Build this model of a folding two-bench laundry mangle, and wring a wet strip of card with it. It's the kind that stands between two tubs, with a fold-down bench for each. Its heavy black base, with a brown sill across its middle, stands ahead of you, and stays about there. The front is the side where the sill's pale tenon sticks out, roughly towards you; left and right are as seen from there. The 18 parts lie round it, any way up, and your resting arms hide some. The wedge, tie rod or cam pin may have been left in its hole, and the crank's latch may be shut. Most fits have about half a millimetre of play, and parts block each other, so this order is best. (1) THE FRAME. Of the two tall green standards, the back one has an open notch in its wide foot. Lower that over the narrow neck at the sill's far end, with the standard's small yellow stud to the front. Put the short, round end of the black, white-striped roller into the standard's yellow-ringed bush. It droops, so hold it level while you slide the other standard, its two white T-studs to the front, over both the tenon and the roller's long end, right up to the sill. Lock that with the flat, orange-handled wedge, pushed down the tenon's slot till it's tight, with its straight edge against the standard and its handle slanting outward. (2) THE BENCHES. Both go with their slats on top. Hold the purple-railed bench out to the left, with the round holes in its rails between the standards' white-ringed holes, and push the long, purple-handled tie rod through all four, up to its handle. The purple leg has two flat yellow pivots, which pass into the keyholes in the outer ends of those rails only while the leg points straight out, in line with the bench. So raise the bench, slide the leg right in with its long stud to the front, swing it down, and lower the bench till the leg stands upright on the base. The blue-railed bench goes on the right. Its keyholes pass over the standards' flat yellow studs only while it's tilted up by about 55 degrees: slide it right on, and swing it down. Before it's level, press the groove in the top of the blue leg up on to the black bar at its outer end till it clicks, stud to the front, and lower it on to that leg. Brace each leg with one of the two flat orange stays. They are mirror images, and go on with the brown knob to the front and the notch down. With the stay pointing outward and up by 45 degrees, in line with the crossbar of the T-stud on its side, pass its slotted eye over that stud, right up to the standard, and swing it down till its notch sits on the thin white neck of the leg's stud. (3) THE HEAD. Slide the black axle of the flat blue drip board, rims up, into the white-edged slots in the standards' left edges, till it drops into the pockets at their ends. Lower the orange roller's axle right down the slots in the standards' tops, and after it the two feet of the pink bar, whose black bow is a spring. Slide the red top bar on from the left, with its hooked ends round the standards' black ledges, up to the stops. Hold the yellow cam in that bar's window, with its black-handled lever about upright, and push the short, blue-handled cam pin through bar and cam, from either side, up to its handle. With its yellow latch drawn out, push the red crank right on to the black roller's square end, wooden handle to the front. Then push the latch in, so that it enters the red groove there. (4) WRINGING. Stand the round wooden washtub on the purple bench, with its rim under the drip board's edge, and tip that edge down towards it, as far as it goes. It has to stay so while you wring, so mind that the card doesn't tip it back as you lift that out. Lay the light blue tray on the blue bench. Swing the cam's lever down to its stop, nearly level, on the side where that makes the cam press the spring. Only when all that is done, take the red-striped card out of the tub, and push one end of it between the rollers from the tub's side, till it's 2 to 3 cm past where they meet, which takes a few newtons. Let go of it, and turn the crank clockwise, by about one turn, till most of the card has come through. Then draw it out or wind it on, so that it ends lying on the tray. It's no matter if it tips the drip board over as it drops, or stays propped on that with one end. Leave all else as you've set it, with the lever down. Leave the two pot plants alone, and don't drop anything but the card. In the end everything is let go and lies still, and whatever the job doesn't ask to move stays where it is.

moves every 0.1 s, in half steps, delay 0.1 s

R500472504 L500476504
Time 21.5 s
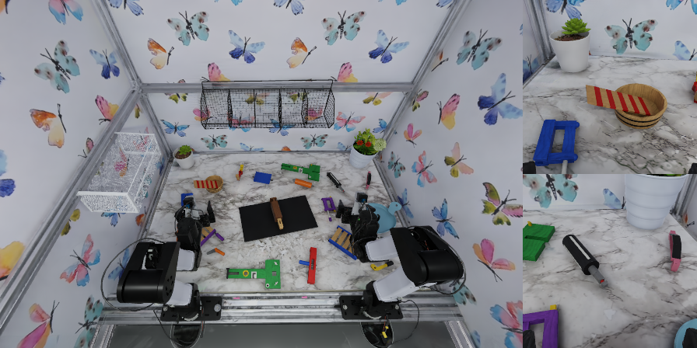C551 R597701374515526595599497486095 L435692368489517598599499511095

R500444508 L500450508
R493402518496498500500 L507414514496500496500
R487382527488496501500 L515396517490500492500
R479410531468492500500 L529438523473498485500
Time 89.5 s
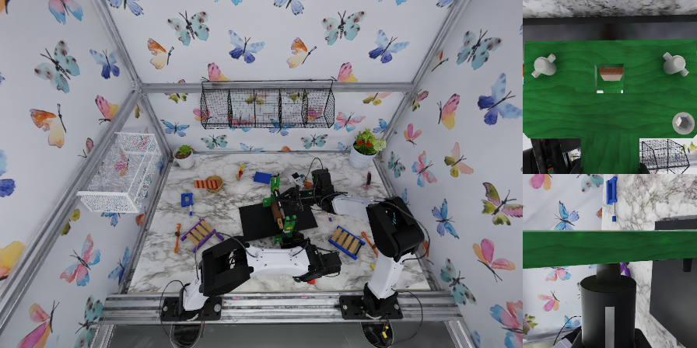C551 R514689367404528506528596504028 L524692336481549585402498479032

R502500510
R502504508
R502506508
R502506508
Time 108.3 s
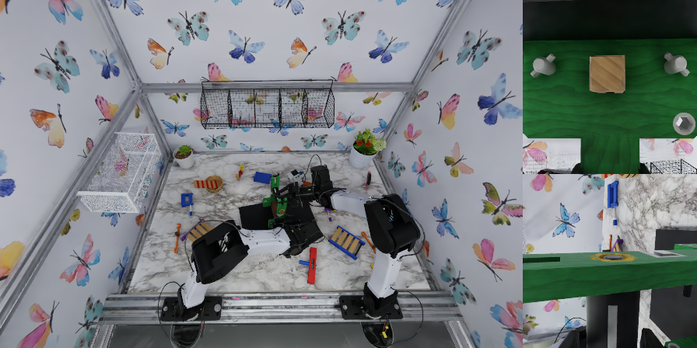C551 R514688370404527505528596505040 L520700357483551584402499482032

L481480529516480501490
L483480529520484501490
L483480527524486501490
L481480527524490501490
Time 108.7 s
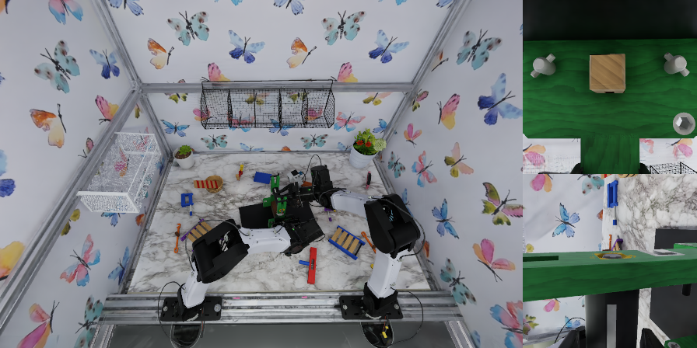C551 R514688370404528505528596505040 L520700358483553583402498481032

L481480527522494503490
L481482529518494501490
L483482525510496498490
L483482521504492498490
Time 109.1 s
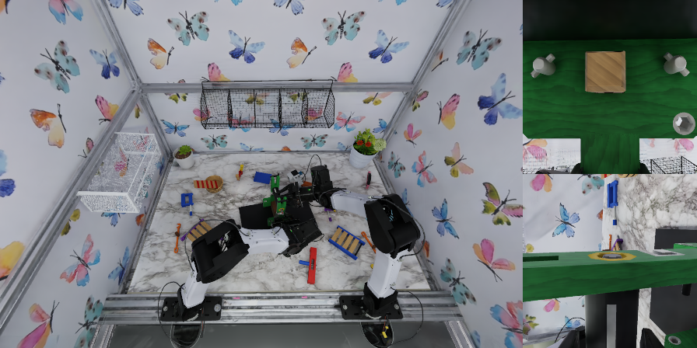C551 R514688370404528505528596505040 L519700359483549585402499482032

L483484519500490498490
L483484519502486498490
L485482519504484498490
L487482515510484498490
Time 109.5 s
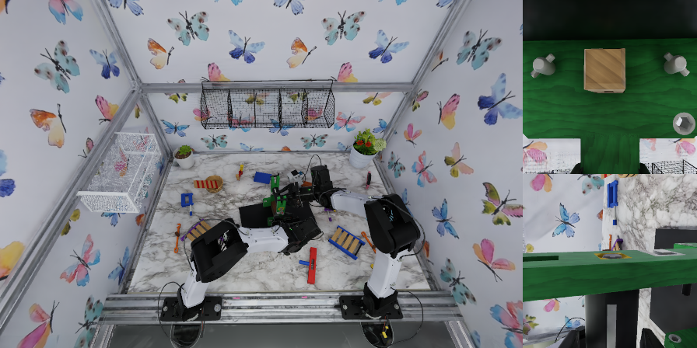C551 R514688370404528505528596505040 L519700360484551584402498482032

L487482513514484499490
L487482515514488499490
L487482515514490499490
L489486512512490499490
L492490506508492500490
L494494502506494500490
L496498500504496500490
L498496500506496500490
L498496500506496500490
L496498500504496500490
L496498500504496500490
L496498500504496500490
L496498500504496500490
L498496500504496500490
L498496500506496500490
L498496500504496500490
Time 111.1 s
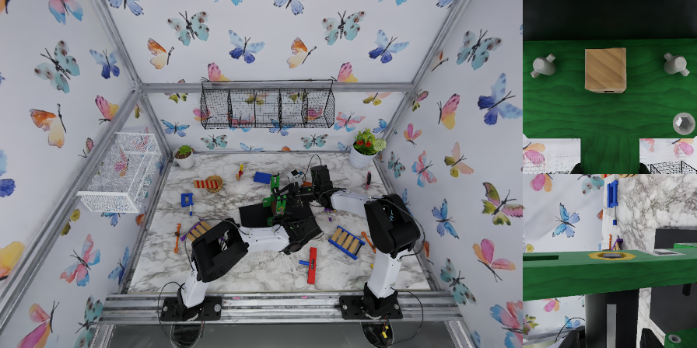C551 R514688370404528505528596505040 L519700360483552584402499481032

L498496500
L498496502
L498496502
hold
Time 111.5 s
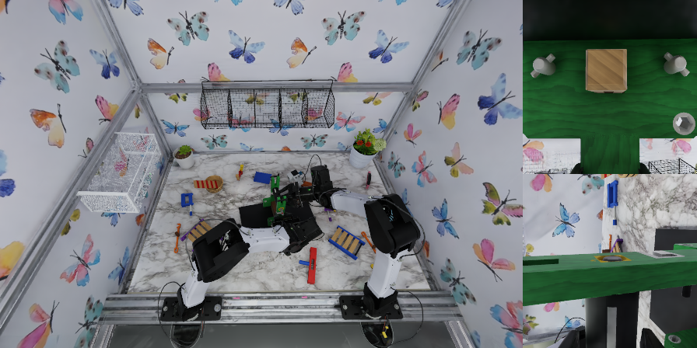C551 R514688370404528505528596505040 L519700360482551584402499480032

L498498502
L498498502500500500514
L498500500500500500513
L498500500500500500512
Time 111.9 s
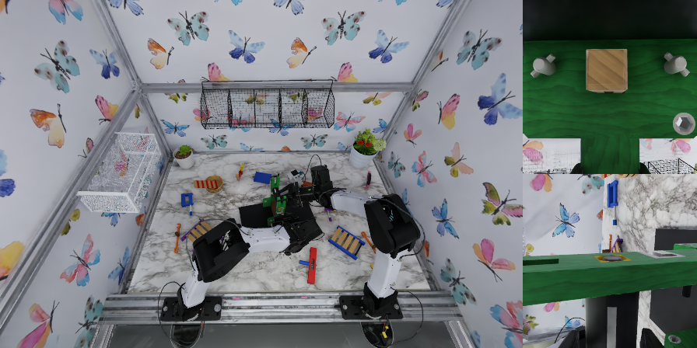C551 R514688370404528505528596505040 L519700360481550584402499479038

L506504498
L507500478494506504500
L504496460492504506500
L499484436492504508500
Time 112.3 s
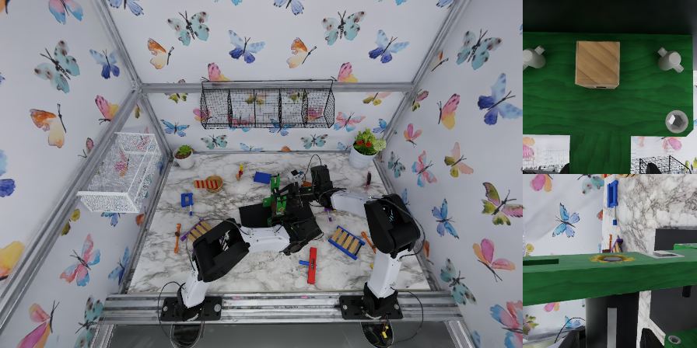C551 R514688370404528505528596505040 L518700359480549585403501476044

L494472418490504510500
L489474427490504510500
L478466425490504508500
L475460427492504502500
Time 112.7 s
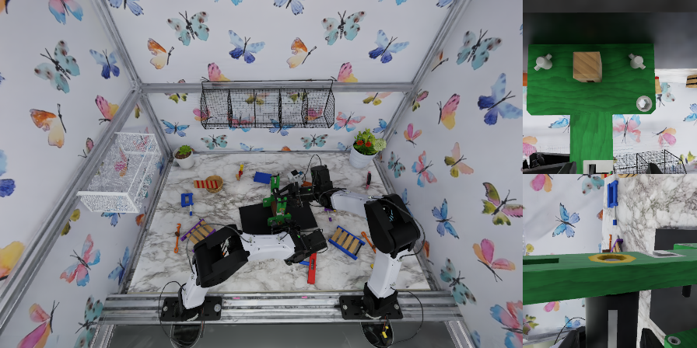C551 R514688370404528505528596505040 L517698349477550584403497475044

L474456425492504500500
L468456418492506500500
L458462416492506504500
L452468422490504506500
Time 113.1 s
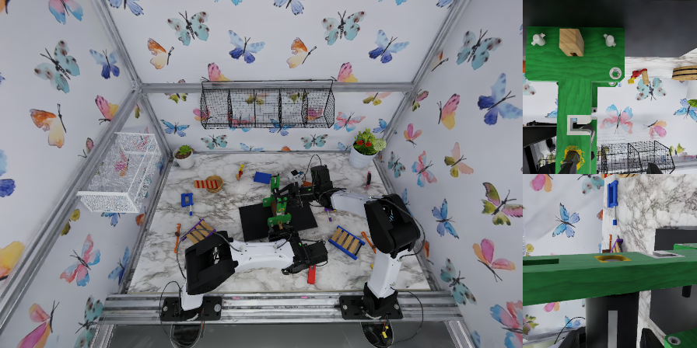C551 R514688370404528505528596505040 L514690340478550584403500475044

L445468425490504508500
L437466429492502508500
L435468431492502508500
L439460437488498501500
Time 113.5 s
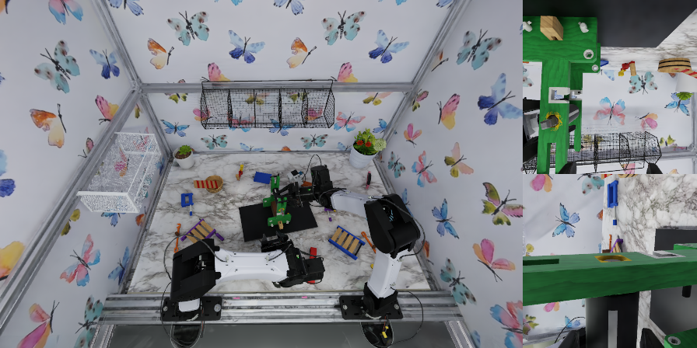C551 R514688370404528505528596505040 L508683329479549584403501475044

L443452445484494493500
L463454476481486483500
L486458503477482475500
L505466526475478471500
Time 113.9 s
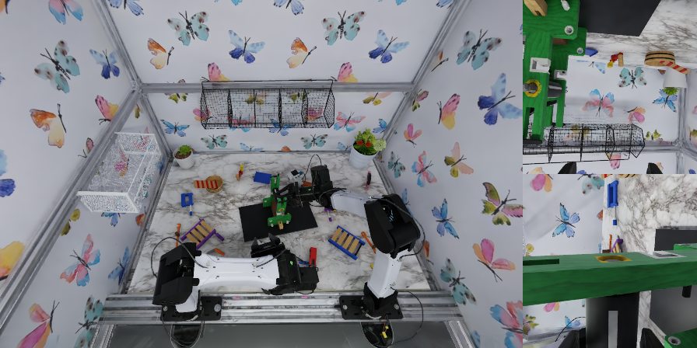C551 R514688370404527505528596505040 L502674325479551584405508471044

L508474540475476469500
L512476545475478469500
L516478547476482467500
L520480551478484467500
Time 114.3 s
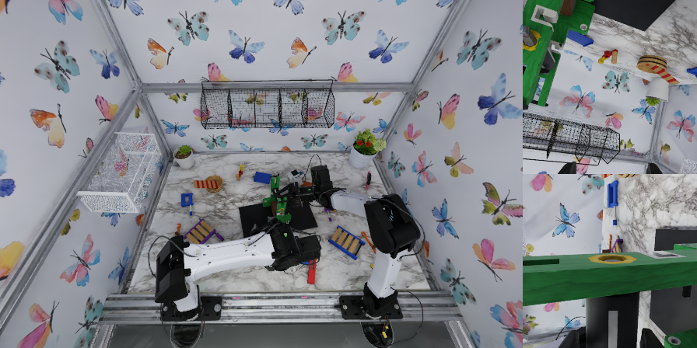C551 R514688370404527505528596505040 L502665335476558578415525455044

L521480555480486467500
L526494535481496475500
L526492535483500475500
L524486539485500473500
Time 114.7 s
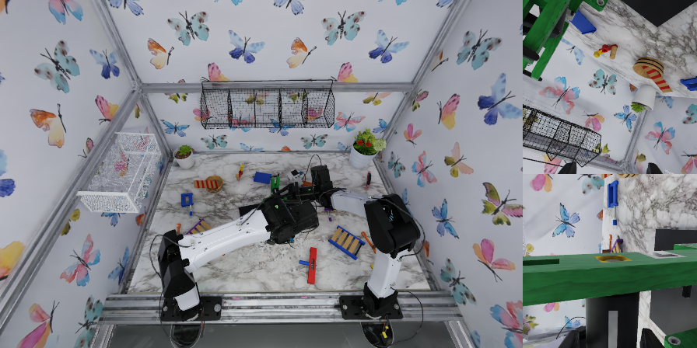C551 R514688370404527505528596505040 L500659345475563573427537443044

L526484539487500473500
L522476547489500469500
L522476547491502470500
L522476547491502472500
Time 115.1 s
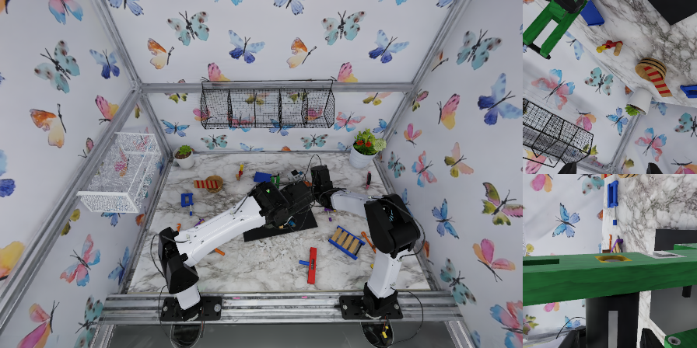C551 R514688370404527505528596505040 L499653353476566571438546437044

L518470551495502470500
L518468553497504470500
L516468551499506470500
L511462555501506472500
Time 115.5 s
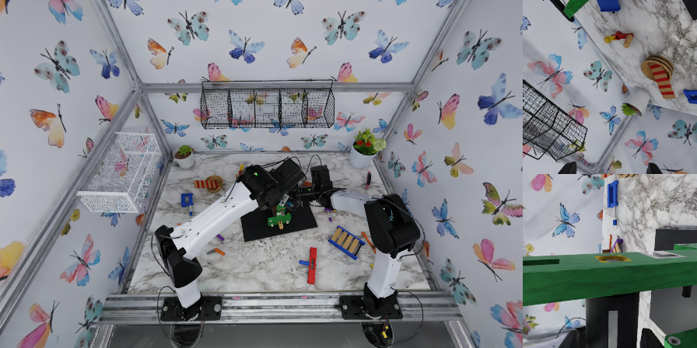C551 R514688370404527505528596505040 L495646362478567571450555433044

L511458557505508472500
L509456562507508474500
R512500495498498500500 L499468568509508486500
R525498489498496500500 L495482572508508496500
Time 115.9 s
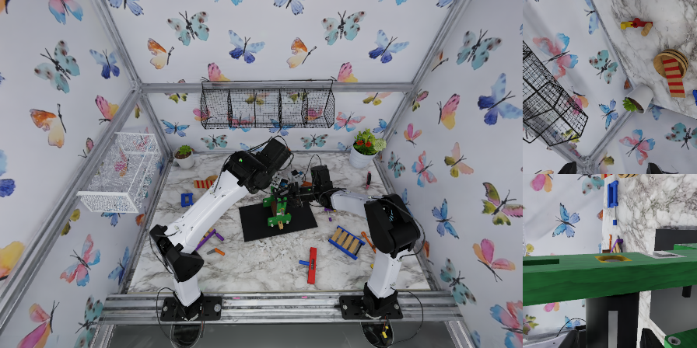C551 R514688370404527505528596505040 L489638371479565573462563432044

R531498483496494498500 L495494570508510504500
R554494493502500494500 L501520562501514516500
R572490501506508492500 L506540552497516526500
R566486503508510492500 L514544539495518524500
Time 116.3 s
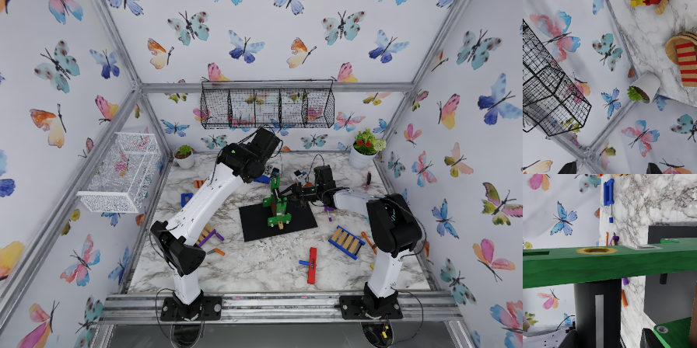C551 R519689371404529505529596504041 L482638380472562573462563432044

R564486507513514489500 L514556535491518528500
R554490503515516485500 L512552533493516526500
R552494502515518483500 L511550531493516526500
R538496498511514486500 L515536527493516518500
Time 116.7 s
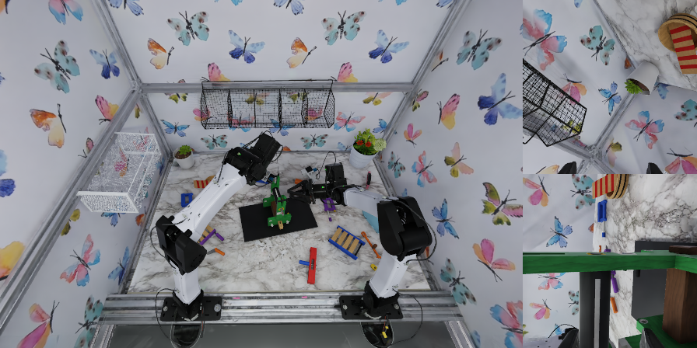C551 R528687375406532514533594509041 L479647383464561571452553430044

R526492501511512488500 L517532523493516514500
R512490499511508488500 L517528521495514512500
R506488496510508490500 L515532519493514512500
R506484496512506491500 L515530517493514512500
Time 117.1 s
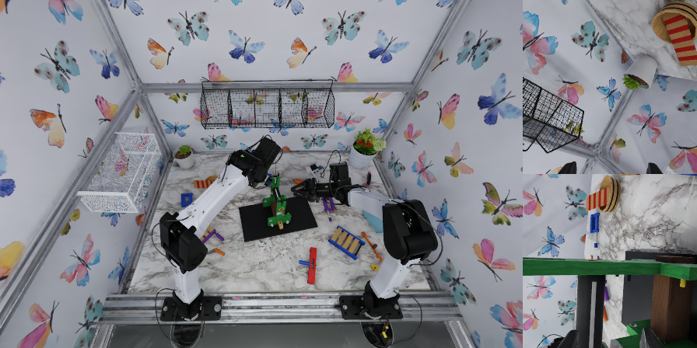C551 R532686377409535521538592512041 L478651384459559569448547429044

R506482498512506493500 L515530517494514510500
R504482498512506493500 L517530517494514510500
R502480498512506493500 L517530517492514508500
R500478496512506493500 L517528517492514508500
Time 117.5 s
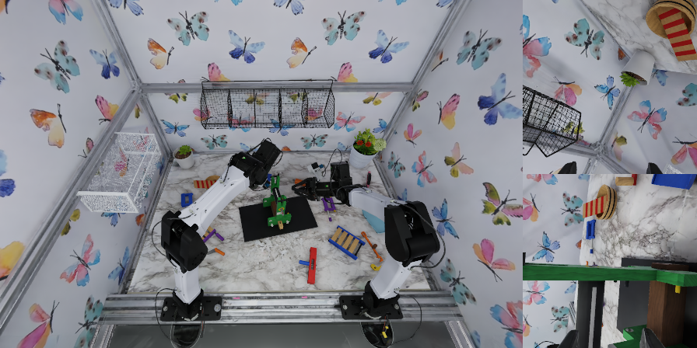C551 R532685378410536525541590514041 L477654385456558569445543428044

R500478494510504494500 L517526515494514506500
R500482494508502496500 L519522513494514504500
R500486494508502498500 L522518511494514502500
R500486494506502498500 L524512511496514500500
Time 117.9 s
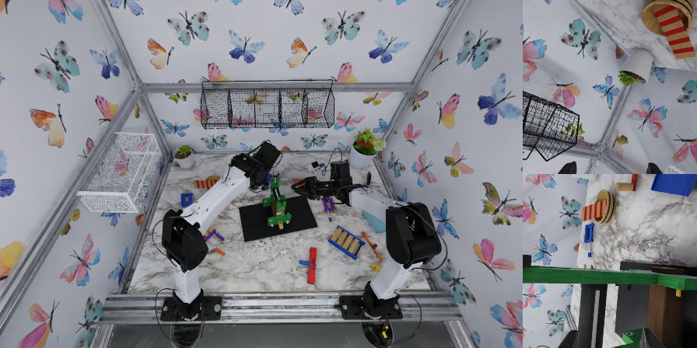C551 R532684379411537527542589516041 L476656385454557568443540428044

R500486492506500498500 L524512511496514498500
R500488492 L524512511496514498500
R500490492 L522512509496512498500
R500496492 L518510507496510498500
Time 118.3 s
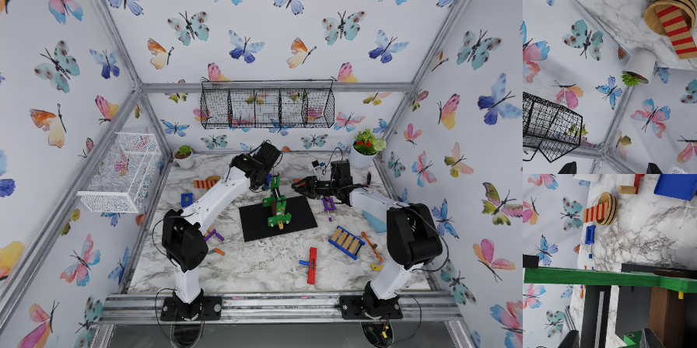C551 R532682379411537528542589518041 L477656386455557569442539429044

R502504492 L514508503496506498500
R502508494 L510506500
R502506496 L506504500
R500504498 L504502500
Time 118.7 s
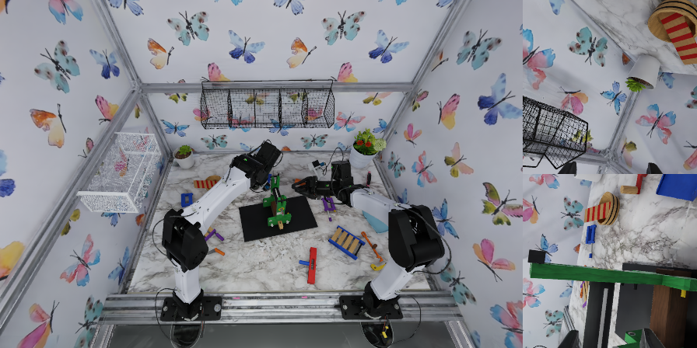C551 R532682378411537528543588519041 L478657387458558569440539430044

hold
L500496498
L500494498
L498494498
L498494500
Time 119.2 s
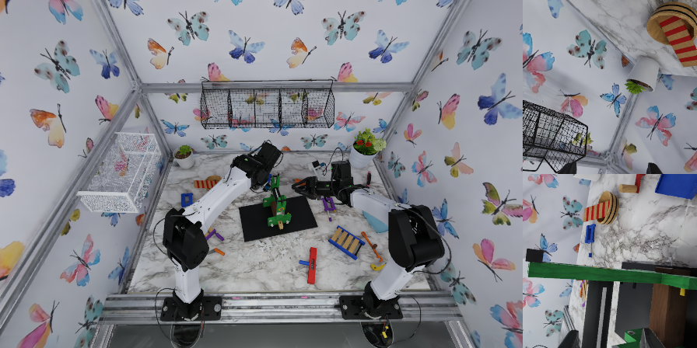C551 R532682378412537528543588519041 L478658387458559569439538430044

L498494500
hold
hold
R495478516510510494500 L486526501495500514500
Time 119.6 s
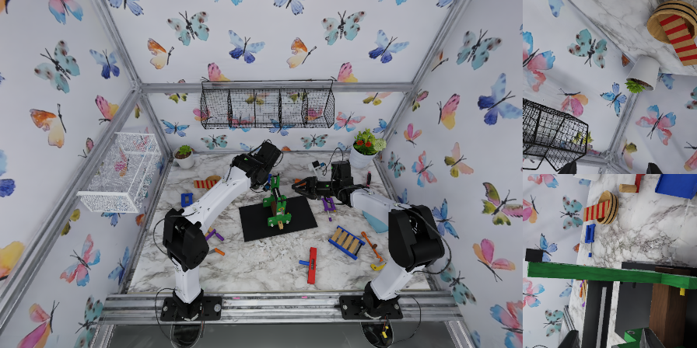C551 R532682378412537528543588518041 L478657387458559569439538430044

R491456530521518489500 L474550503491500526500
R482430539527528487500 L464574500484502537500
R478408549533536490500 L456582500482502543500
R484418547526532493500 L464556504488500533500
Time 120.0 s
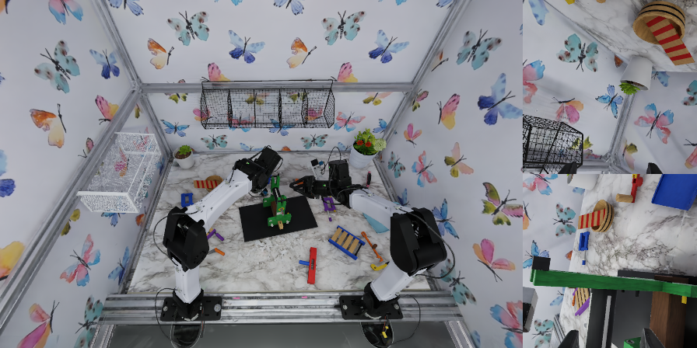C551 R530679379416541536550584521041 L476665386453559566435528429044

R484412545526534499500 L462548502490500534500
R484408543526538501500 L462546498488500533500
R484410537524534503500 L462546494489500531500
R481392529530532505500 L464542494489500527500
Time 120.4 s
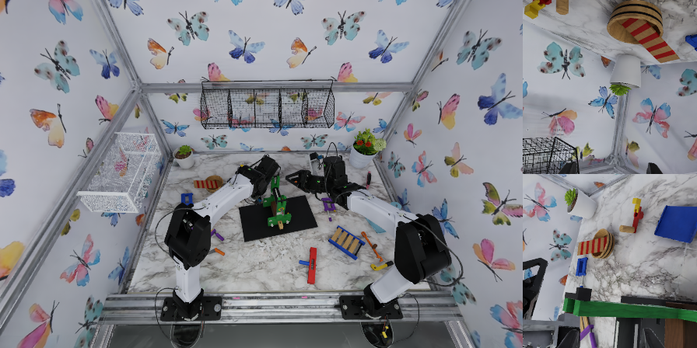C551 R525671382423540550556580522041 L472673385445556562432513428044

R485382525532532508500 L466536494491500526500
R483384519532530509500 L468532492491500524500
R480382503534524510500 L472522495493500520500
R480384491536522510500 L480514497495500514500
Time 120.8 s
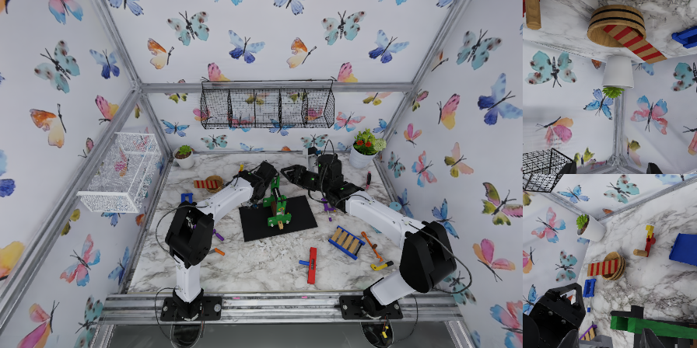C551 R521660382429534562559577525041 L468679384440553560431503428044

R481388481536518510500 L484508499497500512500
R483386471535518512500 L484506497498500510500
R490392467535518512500 L484508497498498510500
R494402468534518510500 L484508495496498510500
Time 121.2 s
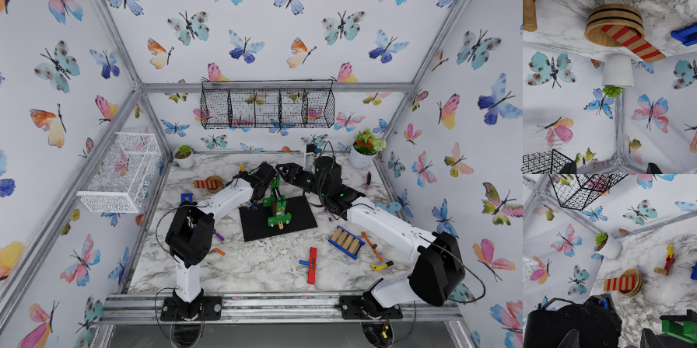C551 R515647376432523569558575533041 L468679385440552560430502428044

R496414462532514508500 L486506495498498508500
R498424456530512505500 L490504498
R496428450530510505500 L494504498
R493442440532500502500
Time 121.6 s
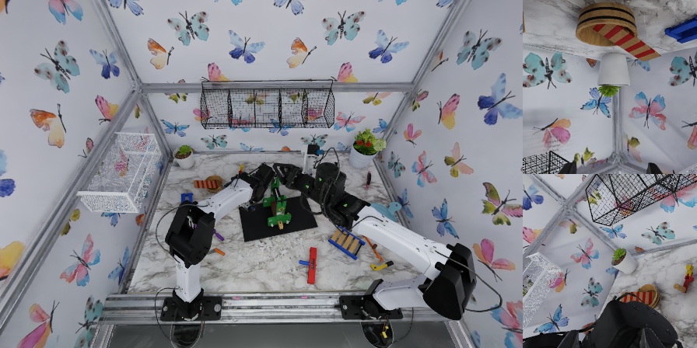C551 R512636367433512573557571541041 L466680384437551559431499428044

R491456434532494496500
R491470440530490493500
R489482435531486489500
R489492431533484486500
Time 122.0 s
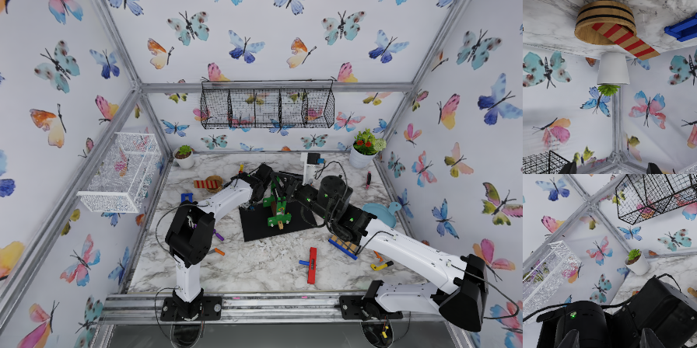C551 R510631355429505570556563554041 L466680384437550559431498428044

R494494450527488489500
R495494446529486489500
R493498440531482487500
R490498449524486491500
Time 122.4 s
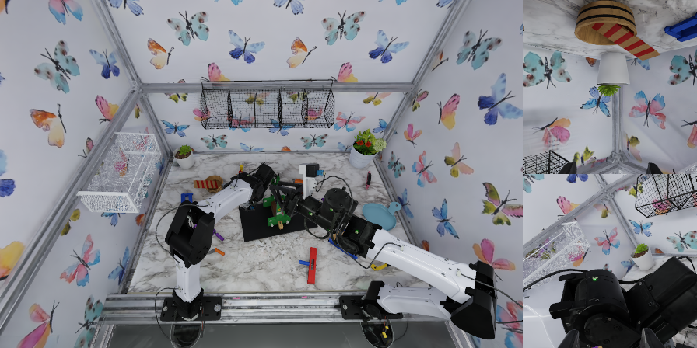C551 R509633346423503564557551565041 L466680384437550559431498428044

R493500446527482489500
R493504440531480489500
R494504450524484491500
R488516449519482489500
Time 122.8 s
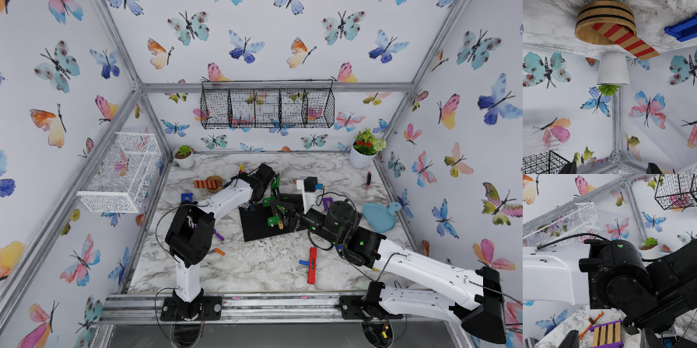C551 R509636338419503558555540574041 L466680384437550559431498428044

R486528455513480487500
R486540457507480486500
R485558475499486482500
R480570491493490480500
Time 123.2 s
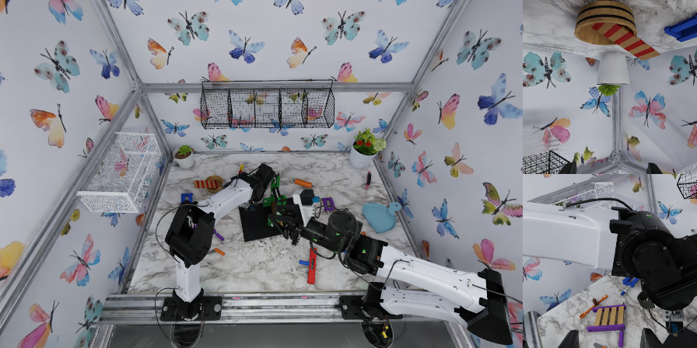C551 R508642329414507550550530581041 L466680384437550559431498428044

R480572499491492480500
R472582507493496478500
R465586512495500476500
R467568512499502480500
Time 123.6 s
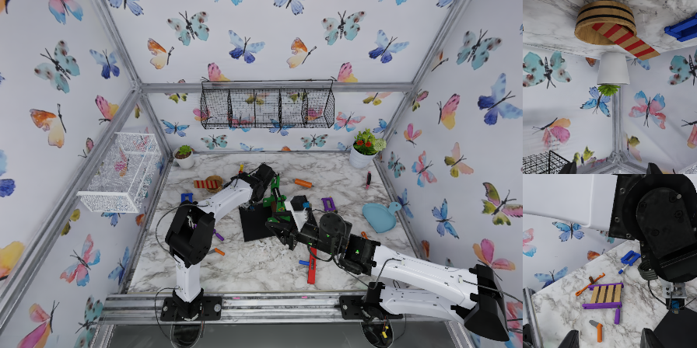C551 R505653329414518547550528582041 L466680384437550559431498428044

R458560508505504482500
R450552508511506484500
R445548509515506487500
R443546511517506487500
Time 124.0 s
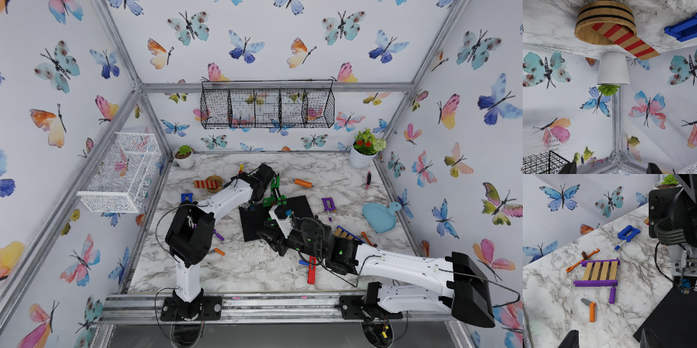C551 R499666328416530545552521583041 L466680384437550559431498428044

R441534509520506491500
R440526507522506495500
R438524503522506495500
R438522501524506495500
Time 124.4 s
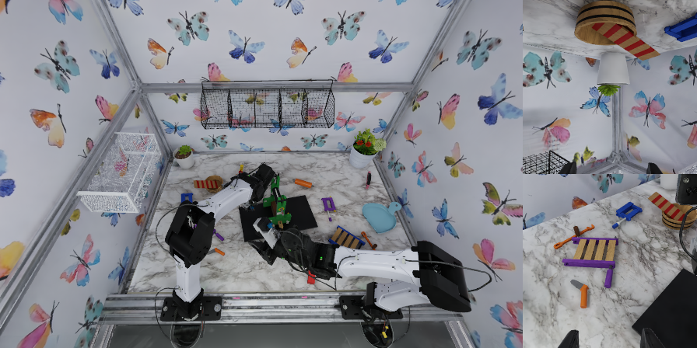C551 R492680326420538546553509584041 L466680384437550559431498428044

R440520501522506497500
R442526497522506497500
R446534493522506495500
R448534492522506495500
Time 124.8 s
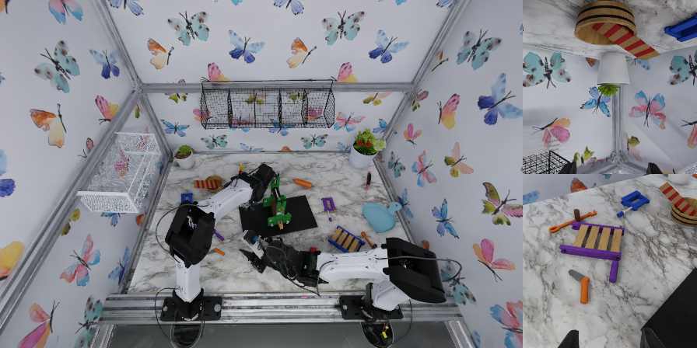C551 R485689323423541549552497585041 L466680384437550559431498428044

R450538490516502497500
R454542490512500497500
R455546488508498498500
R460532490506500500500
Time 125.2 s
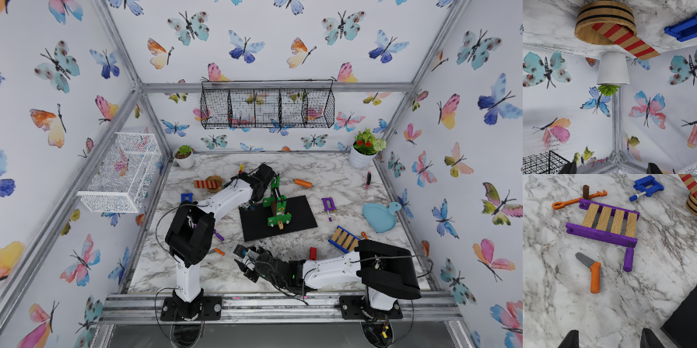C551 R479700318425545549549487586041 L466680384437550559431498428044

R464534504500500502500
R467532518496502504500
R467536526492502504500
R471536523490500504500
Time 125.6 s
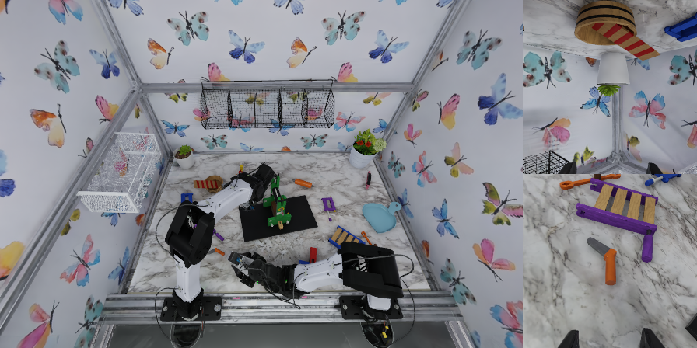C551 R477707317426548548547484587041 L466680384437550559431498428044

R475522521492500506500
R471512517494502508500
R465506516496502510500
R463506518498502510500
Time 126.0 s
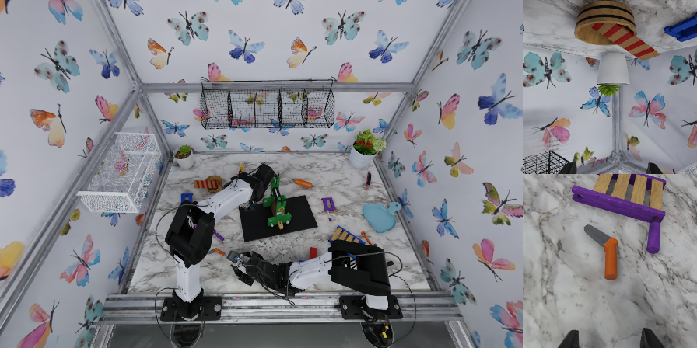C551 R475713319428551546546485588041 L466680384437550559431498428044

R469508521498502508500
R471506521498502508500
R471506521498502508500
R471506519498502508500
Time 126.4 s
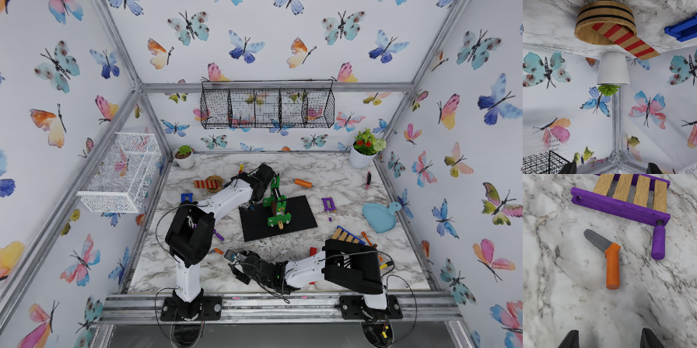C551 R472714320427551546546486588041 L466680384437550559431498428044

R475504517498502508500
R479502515498502508500
R481500513498502508500
R481498511500502508500
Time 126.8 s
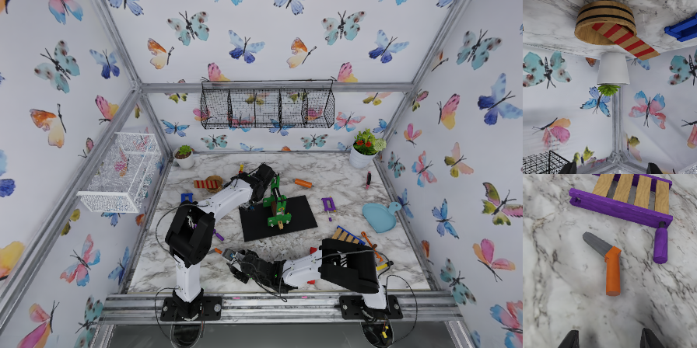C551 R471715321427551546546487588041 L466680384437550559431498428044

R483500511500502506500
R483500511500502506500
R488500509
R494498506
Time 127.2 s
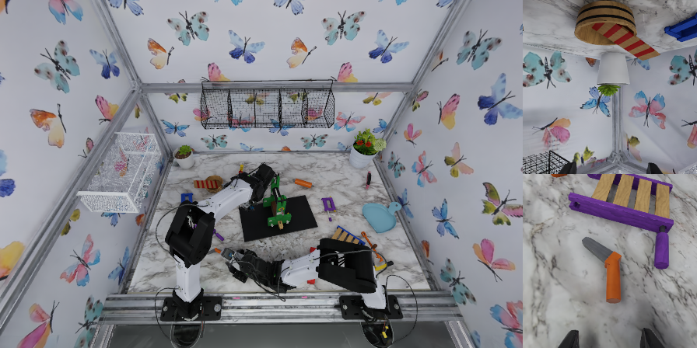C551 R470716322427550546547487588041 L466680384437550559431498428044

R496496502
hold
hold
hold
